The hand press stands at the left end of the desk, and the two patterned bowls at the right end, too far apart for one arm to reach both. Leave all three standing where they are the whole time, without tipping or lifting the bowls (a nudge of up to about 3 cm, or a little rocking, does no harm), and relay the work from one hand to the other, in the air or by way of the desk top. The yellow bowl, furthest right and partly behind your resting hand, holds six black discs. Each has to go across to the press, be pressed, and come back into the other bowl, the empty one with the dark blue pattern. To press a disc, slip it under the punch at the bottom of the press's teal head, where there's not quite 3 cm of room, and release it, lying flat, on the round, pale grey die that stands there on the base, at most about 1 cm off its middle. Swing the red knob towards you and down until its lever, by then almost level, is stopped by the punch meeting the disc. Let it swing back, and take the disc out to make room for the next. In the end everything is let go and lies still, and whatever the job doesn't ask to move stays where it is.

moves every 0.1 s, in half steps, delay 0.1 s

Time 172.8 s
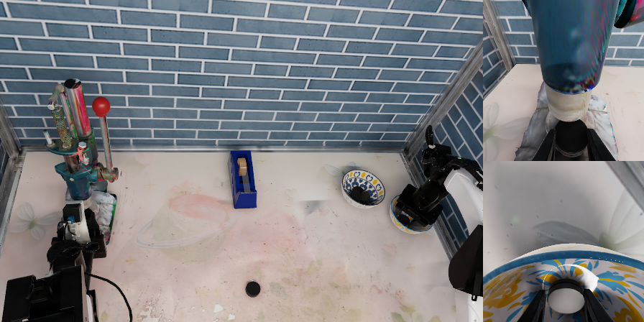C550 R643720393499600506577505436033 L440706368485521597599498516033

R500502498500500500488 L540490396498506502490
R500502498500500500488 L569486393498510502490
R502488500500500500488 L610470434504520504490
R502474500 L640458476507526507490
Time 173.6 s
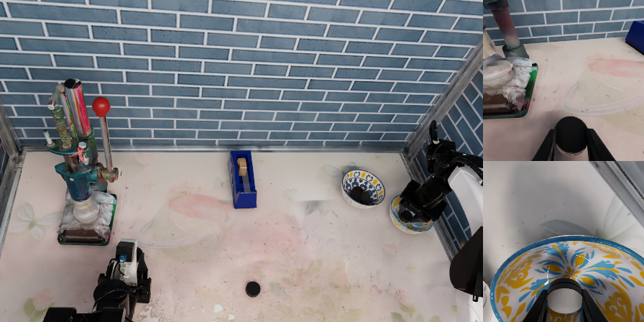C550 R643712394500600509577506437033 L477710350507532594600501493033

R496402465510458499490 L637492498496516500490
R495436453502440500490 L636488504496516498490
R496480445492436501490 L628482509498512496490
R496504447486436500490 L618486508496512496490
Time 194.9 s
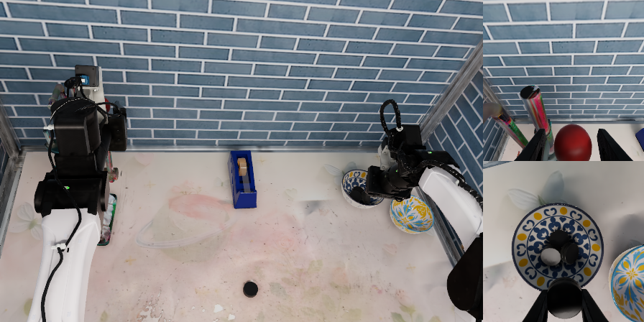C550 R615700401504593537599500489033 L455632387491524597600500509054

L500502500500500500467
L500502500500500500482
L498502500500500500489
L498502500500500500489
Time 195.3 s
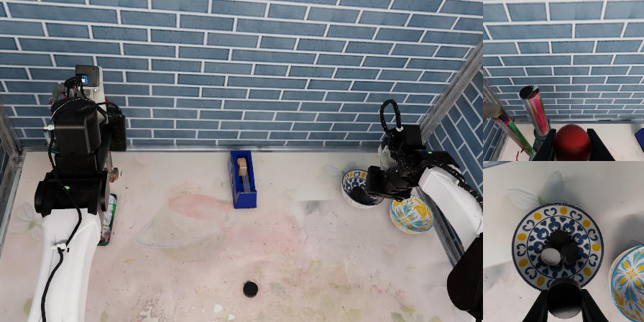C550 R615700401504593537599500489033 L455632387491524597600499509032

L498502500500500500489
R494506515502490500490 L500502496
R487514529504482500490 L501502494
R476532548506472501490 L501504488
R471546557506464501490 L502504484
R476554550504472500490 L502504480
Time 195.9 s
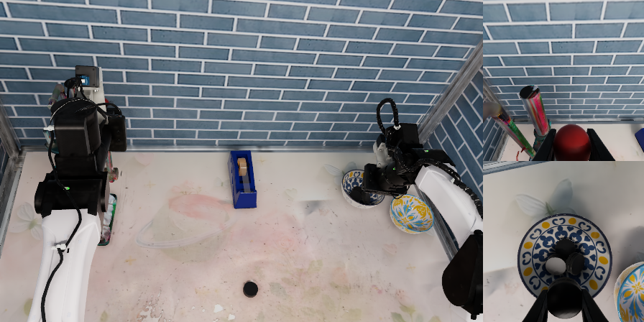C550 R613703407500592539600501498033 L455632386491523597600499509032

R484554536502480500490 L503506478496500500490
R489544523502490500490 L503508476
R493534523504494500490 L503508476
R496518520504496500490 L504512468494500499490
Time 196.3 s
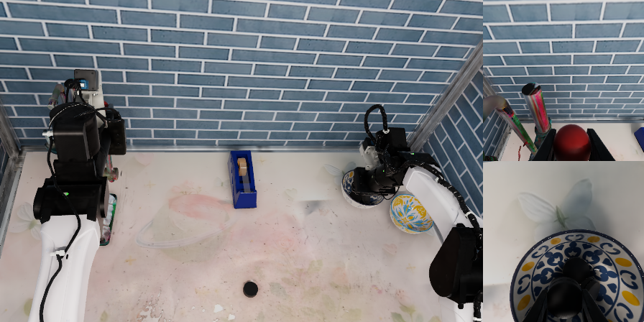C550 R611712411498592539600501505033 L455632384491523597600499509032

R496508514 L502514464492502499490
R497500508504496500514 L503518456490502499490
R497498506504498500511 L506522452490502499490
R498498504502498500508 L510526447488504499490
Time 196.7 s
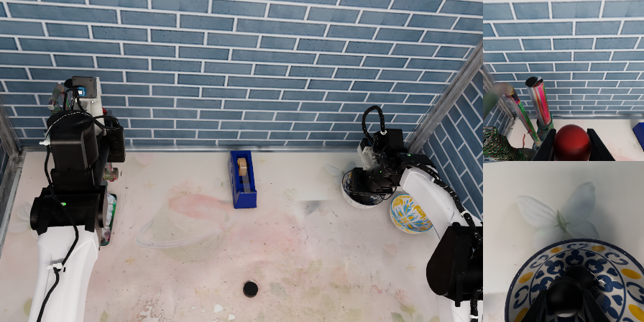C550 R611713413497592540600501506044 L455633379491524597600499510032

L511530445488504499490
R499486492 L511538441486504498490
R500470484 L511544439484506498490
R499438476 L512552435482506498490
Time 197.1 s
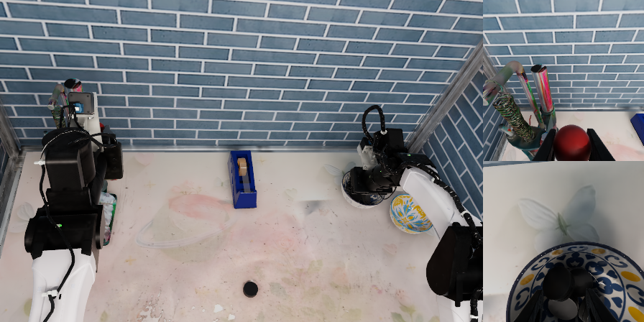C550 R611713413497591540600501506044 L456635371490526596599500510032

R500408466 L514560433482506498490
R492398445502496500500 L514568431480508498490
R486396430506494501500 L514574431478508495490
R480418411504492500500 L514582433478508495490
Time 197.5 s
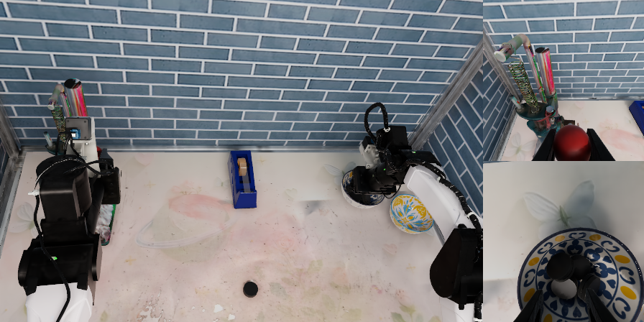C550 R610705407497592539600501507044 L456639361490529595599501510032

R479446407502490500500 L514590433476510495490
R477466407502490500500 L514600433474510495490
R479472405502490500500 L514606435474510495490
R477466403506490501500 L514614435472510495490
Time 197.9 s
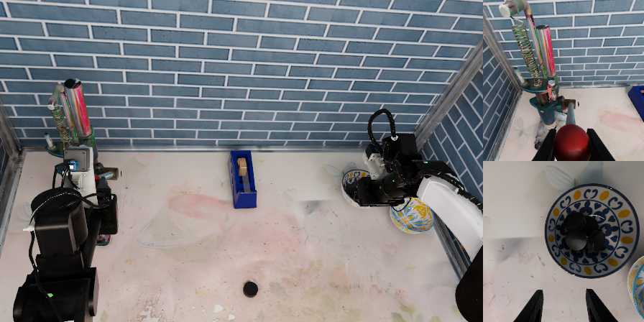C550 R606701390495593536599500513044 L457647351491533594600501509032

R477458405508490501500 L514622435473510493490
R478458415508490501500 L513628439471510493490
R481464425508492501500 L513634439471510493490
R489474442506494501500 L515642441469510492490
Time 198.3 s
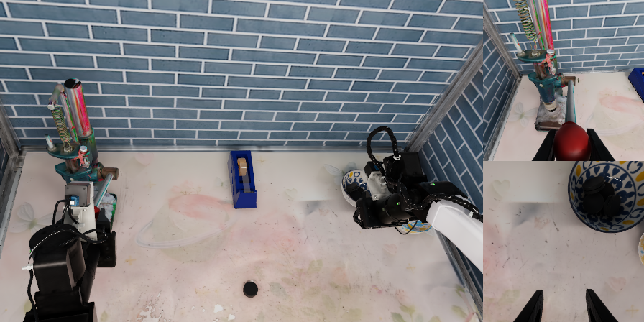C550 R602696376493593537598500519044 L457659342492537593600502507032

R493484453 L513648441469508492490
R499486472 L513664441465508492490
R502490484 L513678439463508490490
R503490488 L514678435455508489490
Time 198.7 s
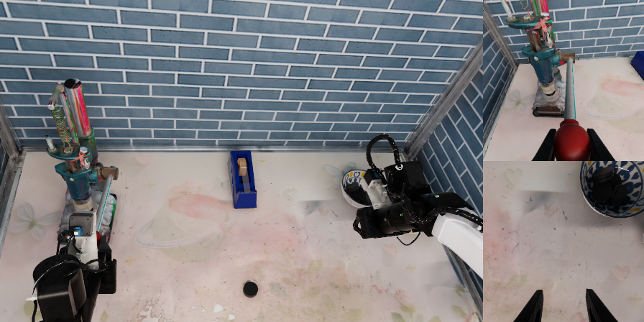C550 R601695371492592537598500521044 L458673337493539592600503506032

R503490490 L513678427445506487490
R503490488 L514684419433506488490
R505490489 L515704407423504487490
R505490491 L517702407421504487490
